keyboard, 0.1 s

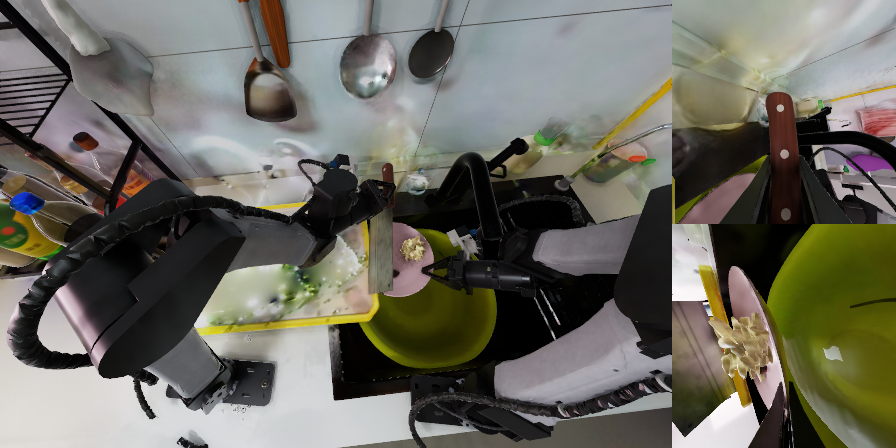R 195 569 168, -79 56 23, 54 83 -17, 5. L 98 454 323, 73 31 61, 46 -88 -10, 27. Camera 551, -3 88 47, 100 4 0

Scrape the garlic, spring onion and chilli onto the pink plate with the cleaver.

R> x5 L> d4 r1 s1 x24
